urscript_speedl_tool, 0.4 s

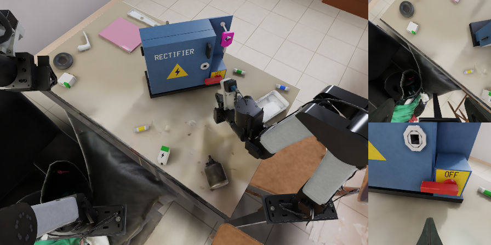R 128 625 433, -36 28 89, 92 -1 38, 0. L -325 389 305, -5 88 46, 100 1 8, 92. Camera 693, 2 88 47, 100 -2 0

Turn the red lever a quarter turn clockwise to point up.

speedl(in_tool([-0.006, -0.001, 0.033, 0.00, 0.00, 0.00]), a=5) # right
rq_move(255) # right
speedl(in_tool([0.000, 0.000, 0.000, 0.00, 0.00, 0.00]), a=5) # left
rq_move(0) # left
